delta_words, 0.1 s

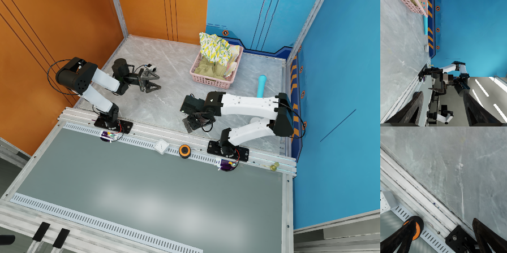R 25 784 521, -20 92 34, 88 1 47, 91. L -162 713 719, 98 0 -20, 1 -100 3, 65. Camera 888, 0 84 54, 100 0 0

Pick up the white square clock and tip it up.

R left 36 up 7 near 12 tipaway 3 ccw 4 tipleft 3 open 1 L right 0 tipaway 0 close 1
